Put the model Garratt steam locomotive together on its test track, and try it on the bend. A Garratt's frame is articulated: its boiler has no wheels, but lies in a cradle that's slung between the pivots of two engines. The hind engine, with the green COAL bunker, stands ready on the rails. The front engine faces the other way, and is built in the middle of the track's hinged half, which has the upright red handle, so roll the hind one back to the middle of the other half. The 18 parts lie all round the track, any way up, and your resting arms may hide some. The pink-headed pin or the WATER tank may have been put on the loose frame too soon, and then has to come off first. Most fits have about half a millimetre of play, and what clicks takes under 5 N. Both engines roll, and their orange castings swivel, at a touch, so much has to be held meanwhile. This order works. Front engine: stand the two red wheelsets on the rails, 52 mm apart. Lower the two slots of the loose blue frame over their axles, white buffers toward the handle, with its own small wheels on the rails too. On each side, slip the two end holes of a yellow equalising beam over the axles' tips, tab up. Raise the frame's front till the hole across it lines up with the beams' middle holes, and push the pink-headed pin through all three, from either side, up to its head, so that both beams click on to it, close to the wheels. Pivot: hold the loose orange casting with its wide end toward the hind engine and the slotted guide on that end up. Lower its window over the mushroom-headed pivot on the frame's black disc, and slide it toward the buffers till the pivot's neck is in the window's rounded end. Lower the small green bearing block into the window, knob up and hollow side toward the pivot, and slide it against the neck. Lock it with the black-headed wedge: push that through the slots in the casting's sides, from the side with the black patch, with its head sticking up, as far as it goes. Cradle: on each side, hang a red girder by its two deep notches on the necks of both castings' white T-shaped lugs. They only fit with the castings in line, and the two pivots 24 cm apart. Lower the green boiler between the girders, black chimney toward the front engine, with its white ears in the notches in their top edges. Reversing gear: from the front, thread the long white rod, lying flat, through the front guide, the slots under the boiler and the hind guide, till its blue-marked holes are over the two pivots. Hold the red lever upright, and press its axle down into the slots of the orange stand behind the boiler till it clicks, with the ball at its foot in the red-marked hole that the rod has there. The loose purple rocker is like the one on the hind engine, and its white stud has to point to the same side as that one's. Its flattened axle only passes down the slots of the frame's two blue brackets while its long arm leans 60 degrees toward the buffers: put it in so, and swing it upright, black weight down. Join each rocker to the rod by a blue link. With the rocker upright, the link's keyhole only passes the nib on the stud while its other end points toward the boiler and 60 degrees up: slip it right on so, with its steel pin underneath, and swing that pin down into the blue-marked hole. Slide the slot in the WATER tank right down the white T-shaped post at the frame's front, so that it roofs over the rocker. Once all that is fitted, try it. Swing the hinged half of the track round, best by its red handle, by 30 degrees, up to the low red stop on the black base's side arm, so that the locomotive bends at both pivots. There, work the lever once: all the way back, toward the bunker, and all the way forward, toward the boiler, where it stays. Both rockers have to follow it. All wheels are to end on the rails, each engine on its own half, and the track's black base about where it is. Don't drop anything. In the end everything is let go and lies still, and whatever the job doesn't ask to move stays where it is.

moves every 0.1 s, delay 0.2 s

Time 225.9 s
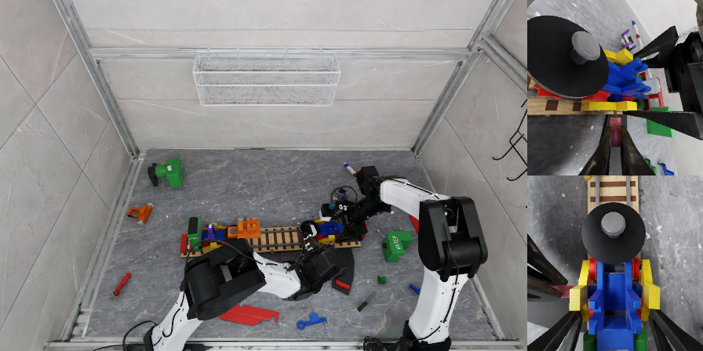C550 R555713367450587500497498600077 L552711349543551574571430507012

L495497513502497502490
L494496515503496497490
L493496517503496493490
L492495520504495490490
L492495522504494487490
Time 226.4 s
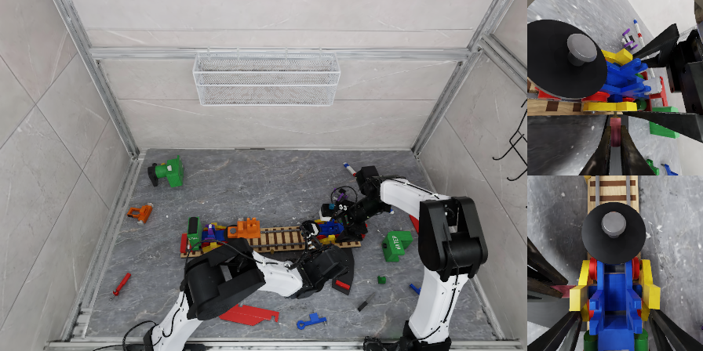C550 R555713367450587500497498600077 L552711350543552574572431506012

L491495522504494488490
L491494523504493490490
L492494522503493494490
L493495521503493497490
L493495520504494501490
